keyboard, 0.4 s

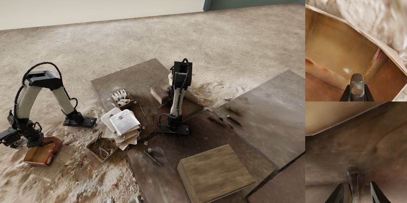R 154 859 779, -14 98 -12, 58 -2 -82, 37. L -662 854 402, -6 100 -2, -42 0 91, 15. Camera 887, 0 75 66, 100 0 0

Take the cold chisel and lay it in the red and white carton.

R> f7 L> f17 s1 x15
